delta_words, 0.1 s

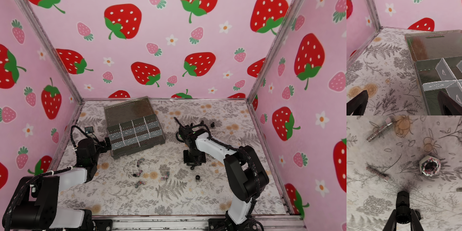R 98 846 373, 1 100 -2, 100 -1 1, 20. L -389 787 486, -21 39 90, 98 2 22, 95. Camera 892, 0 78 63, 100 0 0

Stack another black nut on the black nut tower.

R left 1 down 4 tipaway 0 close 11 L right 0 tipaway 0
